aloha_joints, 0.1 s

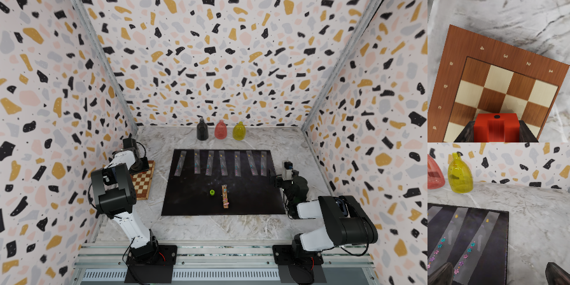R joints 1 87 12 59 -3 -5, 360 -288 93, 96 7 -27, 9 -99 6, 92. L joints 19 107 71 -36 -1 -2, 387 436 50, 30 12 -95, 35 -94 0, 36. Camera -122 60 878, 65 -1 -76, 0 -100 1
[0.332, 1.872, 1.245, -0.624, -0.022, -0.033, 0.39, 0.022, 1.513, 0.211, 1.023, -0.046, -0.083, 1.00]

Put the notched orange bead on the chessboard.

[0.339, 1.868, 1.241, -0.616, -0.021, -0.032, 0.27, 0.022, 1.513, 0.211, 1.023, -0.046, -0.083, 1.00]
